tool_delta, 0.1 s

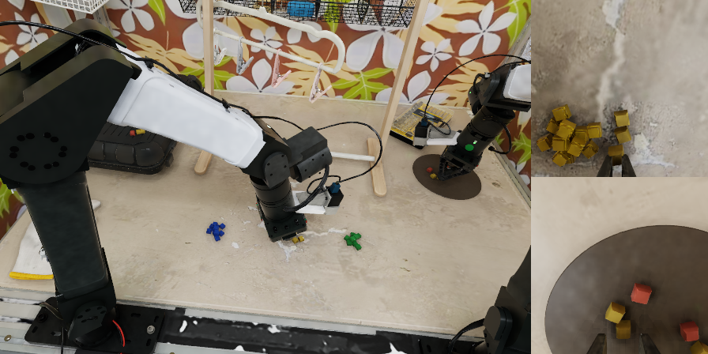R 445 516 539, -10 99 9, 62 -1 79, 23. L 58 514 355, 24 97 7, 26 1 -97, 8. Camera 539, 2 71 71, 100 -3 0

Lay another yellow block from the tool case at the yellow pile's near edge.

R499500505500500499501 L495501506499499500494
